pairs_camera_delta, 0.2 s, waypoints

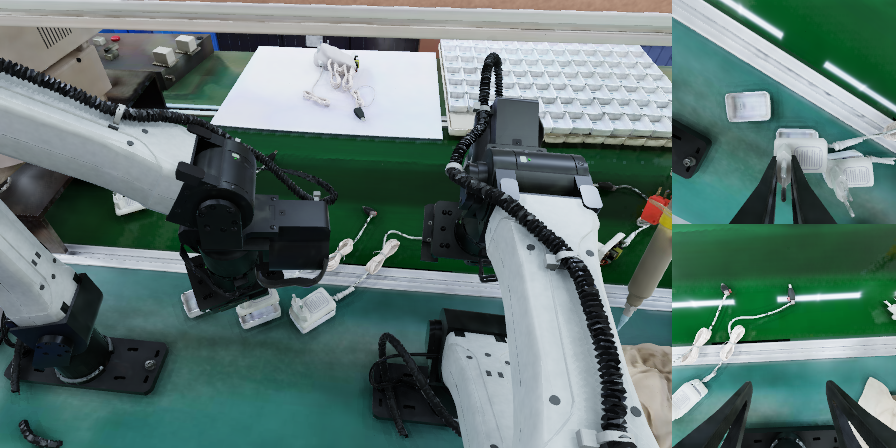R 168 30 567, 9 24 97, 99 10 -11, 74. L -129 92 585, -13 44 89, 91 -31 28, 13. Camera 554, -2 -69 -73

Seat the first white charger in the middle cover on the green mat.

R: position x=+0 y=+0 z=+0 rotation rx=+0.3 ry=+0.1 rz=-0.1 grip=+1 | L: position x=+2 y=+5 z=+9 rotation rx=-0.3 ry=+1.1 rz=+1.8 grip=-13
